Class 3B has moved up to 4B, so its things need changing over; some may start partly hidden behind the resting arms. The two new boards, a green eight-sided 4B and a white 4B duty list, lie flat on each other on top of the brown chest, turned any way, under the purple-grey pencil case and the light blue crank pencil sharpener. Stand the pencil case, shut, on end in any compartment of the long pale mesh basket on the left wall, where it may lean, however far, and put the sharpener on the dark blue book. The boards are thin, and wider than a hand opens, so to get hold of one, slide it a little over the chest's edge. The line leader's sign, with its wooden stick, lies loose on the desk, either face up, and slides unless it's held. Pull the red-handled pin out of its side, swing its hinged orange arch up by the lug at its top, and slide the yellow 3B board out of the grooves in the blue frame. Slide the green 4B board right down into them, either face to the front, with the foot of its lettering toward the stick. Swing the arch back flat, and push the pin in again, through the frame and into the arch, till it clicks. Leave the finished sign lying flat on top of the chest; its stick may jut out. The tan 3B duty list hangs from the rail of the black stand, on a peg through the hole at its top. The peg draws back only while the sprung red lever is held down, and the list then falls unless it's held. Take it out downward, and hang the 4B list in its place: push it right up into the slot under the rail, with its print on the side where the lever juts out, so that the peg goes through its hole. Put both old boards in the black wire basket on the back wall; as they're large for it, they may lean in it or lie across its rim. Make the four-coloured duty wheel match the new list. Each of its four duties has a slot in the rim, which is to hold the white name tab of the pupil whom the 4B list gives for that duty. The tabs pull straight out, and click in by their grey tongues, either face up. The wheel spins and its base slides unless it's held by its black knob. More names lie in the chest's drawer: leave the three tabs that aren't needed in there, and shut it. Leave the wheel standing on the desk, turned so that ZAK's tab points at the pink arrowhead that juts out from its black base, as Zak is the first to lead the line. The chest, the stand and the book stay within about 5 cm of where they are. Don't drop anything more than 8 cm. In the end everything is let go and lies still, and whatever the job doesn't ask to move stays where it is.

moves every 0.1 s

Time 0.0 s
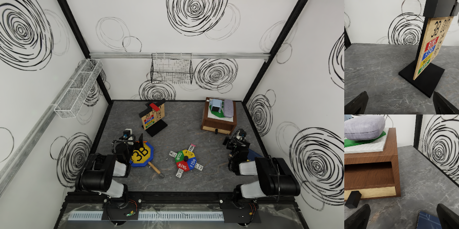C550 R603701371529528592595502469094 L442696373511517598599493490094

R489503504482498502493
R477506507464497504493
R469478518465496506500
R469464519468497506500
R474468511470499505500
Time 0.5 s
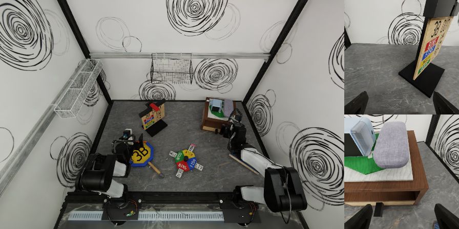C550 R593685383520548586597502476087 L442696373511517598599493490094

R478468506473500505500
R480475510475501504500
R480477516476501504500
R477485526476501503500
R476491532475502502500
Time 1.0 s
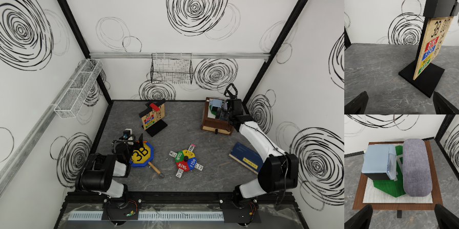C550 R583669397515567573597502477087 L442696373511517598599493490094

R473493545478501502500
R472491553482501502500
R482495533488501501500
R491501507491501501500
R499507486491501500500
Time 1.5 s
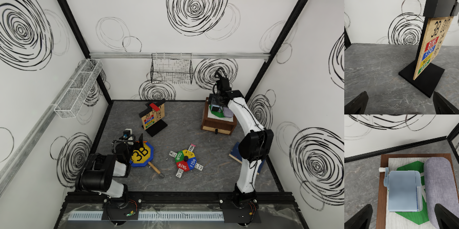C550 R575666415514577562597501477087 L442696373511517598599493490094

R500502489495501500500
R499497495
R498495498
R498494499
R498494499
R498494499
R498494499
R498494499
R498494499
R498494499
R498494499
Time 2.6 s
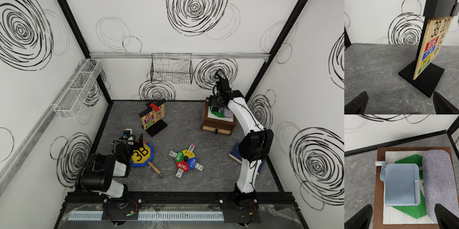C550 R575668413515580559597500476087 L442696373511517598599493490094

R498494500
R498494500
R499495501
R500496500
R500497500
R500496500
R500497500
R500496500
R500496501
R500496501
R500496501
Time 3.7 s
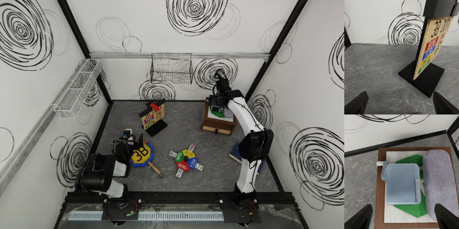C550 R575667413514579559597500476087 L442696373511517598599493490094

R500497500
R500497500
R500497500
R500506505501500500492
R501514510501500500492
R502522512501500500495
R502528513
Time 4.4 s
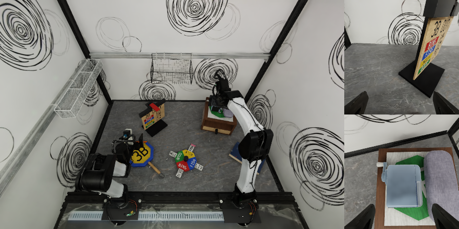C550 R575669414514579559597500476080 L442696373511517598599493490094

R502525511
R501521511
R501520511
R502521510
R502522509
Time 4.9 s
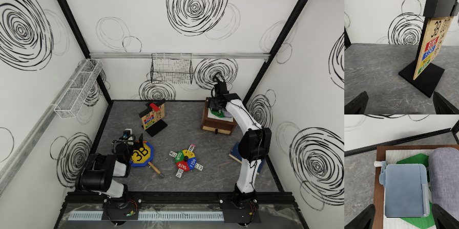C550 R574674415514579560597501476080 L442696373511517598599493490094

R502521509
R503520508
R503520508
R504520507
R504518507
